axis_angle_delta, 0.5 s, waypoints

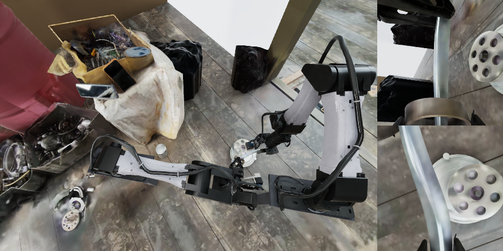R 227 -234 195, -11 28 -95, 94 35 -1, 21. L 147 -141 197, 95 -19 -23, -27 -23 -93, 54. Camera -78 11 1001, 44 14 -89, 17 -98 -7

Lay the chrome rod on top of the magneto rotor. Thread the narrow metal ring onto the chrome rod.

right rotation: -0.35 0.50 -0.79 0.5; gripper: 0.0
left position: 3.4 -4.5 -0.7; rotation: 0.98 0.11 -0.14 2.5; gripper: 1.4
